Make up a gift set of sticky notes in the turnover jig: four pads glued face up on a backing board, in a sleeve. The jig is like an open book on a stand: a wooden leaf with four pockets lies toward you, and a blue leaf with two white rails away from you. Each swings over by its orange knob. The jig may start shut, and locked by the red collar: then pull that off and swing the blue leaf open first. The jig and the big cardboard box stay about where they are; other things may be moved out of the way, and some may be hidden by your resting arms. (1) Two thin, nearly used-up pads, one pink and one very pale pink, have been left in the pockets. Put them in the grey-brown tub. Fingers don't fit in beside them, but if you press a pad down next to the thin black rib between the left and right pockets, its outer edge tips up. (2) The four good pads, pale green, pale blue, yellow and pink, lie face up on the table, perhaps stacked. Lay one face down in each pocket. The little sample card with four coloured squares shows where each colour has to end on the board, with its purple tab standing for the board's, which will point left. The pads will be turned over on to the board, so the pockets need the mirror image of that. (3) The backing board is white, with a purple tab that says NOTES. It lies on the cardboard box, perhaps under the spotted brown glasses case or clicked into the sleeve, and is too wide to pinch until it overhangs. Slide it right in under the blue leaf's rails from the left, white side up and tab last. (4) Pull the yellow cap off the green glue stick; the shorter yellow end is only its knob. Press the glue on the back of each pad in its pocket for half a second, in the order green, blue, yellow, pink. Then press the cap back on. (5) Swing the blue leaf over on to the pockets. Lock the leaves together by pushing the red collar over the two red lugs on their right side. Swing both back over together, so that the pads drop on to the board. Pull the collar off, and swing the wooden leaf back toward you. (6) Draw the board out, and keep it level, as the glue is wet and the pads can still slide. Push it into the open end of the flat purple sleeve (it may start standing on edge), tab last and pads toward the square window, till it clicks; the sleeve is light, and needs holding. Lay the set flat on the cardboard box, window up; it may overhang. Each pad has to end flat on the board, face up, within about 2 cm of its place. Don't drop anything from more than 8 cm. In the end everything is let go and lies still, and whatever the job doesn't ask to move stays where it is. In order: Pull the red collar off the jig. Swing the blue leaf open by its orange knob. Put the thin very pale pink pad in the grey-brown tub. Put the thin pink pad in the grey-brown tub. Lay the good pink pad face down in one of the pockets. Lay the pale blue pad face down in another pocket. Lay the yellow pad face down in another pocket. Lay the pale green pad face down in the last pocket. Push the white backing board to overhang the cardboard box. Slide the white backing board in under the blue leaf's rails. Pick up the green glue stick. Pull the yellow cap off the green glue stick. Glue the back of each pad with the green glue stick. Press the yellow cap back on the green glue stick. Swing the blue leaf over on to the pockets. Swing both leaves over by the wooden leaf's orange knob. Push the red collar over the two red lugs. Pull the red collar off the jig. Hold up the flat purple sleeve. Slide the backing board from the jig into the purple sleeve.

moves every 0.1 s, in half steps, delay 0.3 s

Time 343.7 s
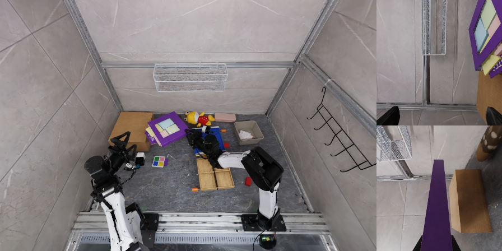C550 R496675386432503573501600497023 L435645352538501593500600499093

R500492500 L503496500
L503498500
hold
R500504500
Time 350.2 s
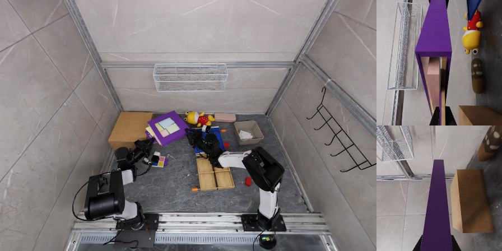C550 R496673386432503573501600497023 L452676373562502579500600497004

R457500467500478500490 L513500503
R457500467500478500490 L511500502
R458500469500478500490 L510500504
R460500470500480500490 L510500504
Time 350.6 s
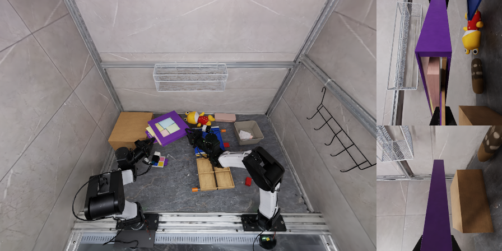C550 R496673386432503573501600497023 L452676373562502579500600497004

R466500472500482500490 L507500501
R469500475500484500490 L506500502
R473500479500486500490 L504502501
R478500483500490500490 L503502500
R481500486500492500490 L500502500
R487500488500494500490 L499502499
R491500492500498500490 L497502497
R494500495 L496502499
R499500499500502500490 L493502499
R503500503500504500490 L490502499
R506500502500506500490 L491502498
R509500505500508500490 L493502496
R509500505500508500490 L494500498
R510500506500508500490 L494502498
R509500505500506500490 L494502498
R510500506500506500490 L494502498
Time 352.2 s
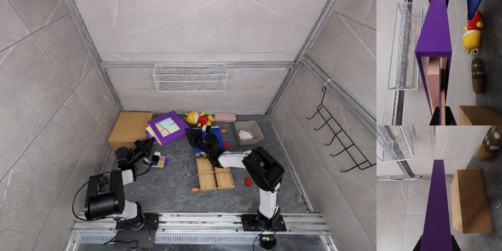C550 R496673386432503573501600497023 L452675373562502579500600497004

R510500506500506500490 L496502499
R512500508500506500490
R512500508
R512500508
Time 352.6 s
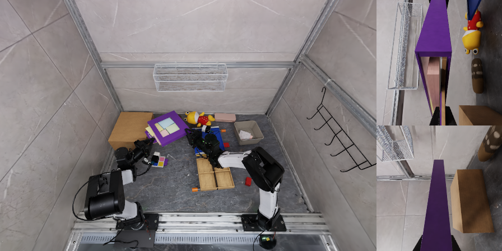C550 R496673386432503573501600497023 L452676373562502578500600497004

R510500506
R510500506
R507502504
R507500504
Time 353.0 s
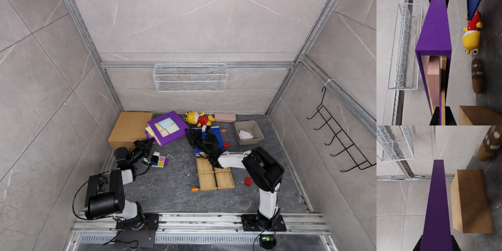C550 R496673386432503574501600497023 L451676373562502578500600497004

R506500502
R506502502
R506500502
R504500504
R504500504
R503500503
R503500503
R503500503
R503500503
R503500503
R503500503
R504500504
R504500504
R504500504
R509500505500506500490 L499500499
R513500509500508500490 L496500499
R515500510500510500490 L496500499
R518500513500510500490 L494500498
R518500513500510500490 L496500499
R519500514500510500490 L496500499
